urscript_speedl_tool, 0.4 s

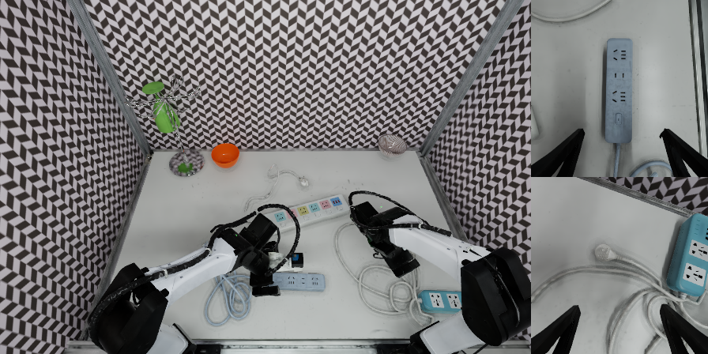R 384 800 340, 58 81 12, 32 -9 -94, 91. L 25 805 280, 48 88 -2, -2 -1 -100, 93. Camera 883, -1 79 62, 100 1 0

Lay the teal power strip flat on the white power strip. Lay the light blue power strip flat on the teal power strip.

speedl(in_tool([0.040, 0.131, 0.053, -0.21, 0.02, 0.30]), a=5) # right
rq_move(0) # right
speedl(in_tool([0.000, 0.000, 0.000, 0.00, 0.00, 0.00]), a=5) # left
rq_move(0) # left
